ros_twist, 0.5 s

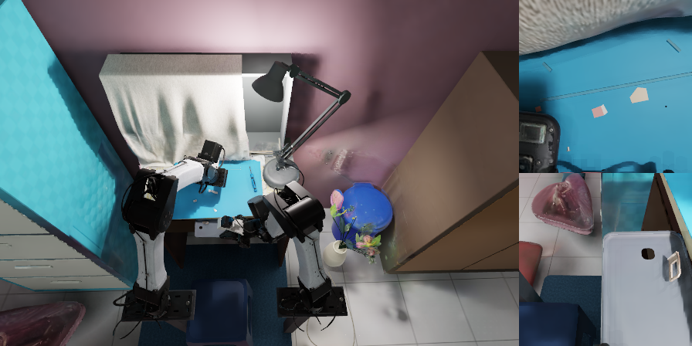R 224 50 -10, -2 88 -48, 100 2 -1, 1. L 441 87 26, 42 -7 -90, -17 -98 0, 62. Camera -168 -46 977, 55 -3 -83, -3 -100 2

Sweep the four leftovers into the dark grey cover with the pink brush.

right_twist: {linear: {x: 0.014, y: -0.013, z: 0.000}, angular: {x: 0.00, y: 0.01, z: -0.05}}
right_gripper: {position: 0.000}
left_twist: {linear: {x: 0.001, y: 0.000, z: 0.003}, angular: {x: 0.00, y: -0.01, z: 0.00}}
left_gripper: {position: 0.022}
